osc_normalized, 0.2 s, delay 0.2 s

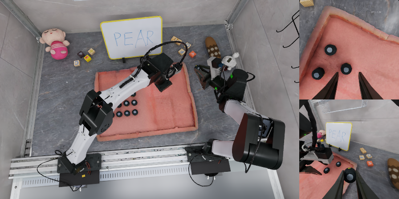R 376 -282 147, 80 56 -23, 57 -82 -4, 27. L 356 -129 52, 16 -35 -92, -89 -45 1, 48. Camera 26 -27 827, 30 -2 -95, -8 -100 0

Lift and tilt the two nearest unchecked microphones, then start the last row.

[-0.003, -0.001, -0.005, -0.007, 0.003, -0.004, 0.63, -0.001, 0.001, -0.008, 0.000, 0.000, 0.000, -0.03]
